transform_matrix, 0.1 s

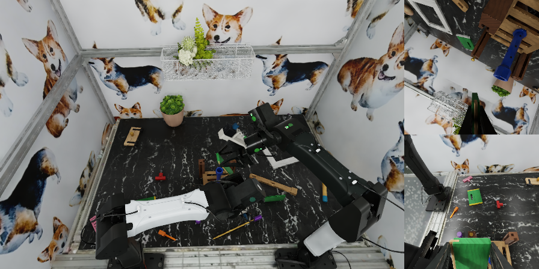R 250 -9 314, -12 87 -48, 99 7 -13, 47. L 228 -46 228, 81 -18 -55, -12 88 -47, 8. Camera -130 61 891, 64 -1 -76, -3 -100 -1
right matrix: 0.083 0.989 -0.122 0.250 0.489 0.067 0.870 -0.009 0.868 -0.132 -0.478 0.314; gripper: 0.047
left matrix: -0.571 -0.121 0.812 0.228 -0.446 0.876 -0.184 -0.046 -0.689 -0.467 -0.554 0.228; gripper: 0.008

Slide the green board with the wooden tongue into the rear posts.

right matrix: 0.081 0.989 -0.121 0.251 0.488 0.067 0.870 -0.013 0.869 -0.130 -0.477 0.317; gripper: 0.059
left matrix: -0.569 -0.120 0.813 0.228 -0.447 0.876 -0.183 -0.045 -0.690 -0.468 -0.552 0.230; gripper: 0.000
